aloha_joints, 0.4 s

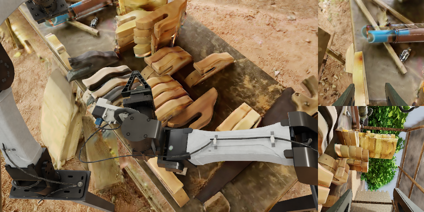R joints 83 148 118 26 74 -90, 229 170 176, 99 16 -2, 1 7 100, 63. L joints 0 112 99 -45 -19 -27, 496 474 163, 49 34 -80, 55 -83 -1, 48. Camera -97 95 657, 47 3 -88, 4 -100 -2
[0.005, 1.961, 1.731, -0.782, -0.337, -0.474, 0.52, 1.454, 2.580, 2.054, 0.455, 1.291, -1.574, 0.68]

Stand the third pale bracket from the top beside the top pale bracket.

[-0.085, 1.881, 1.612, -0.666, -0.094, -0.051, 0.53, 1.460, 2.549, 2.062, 0.450, 1.280, -1.559, 0.69]
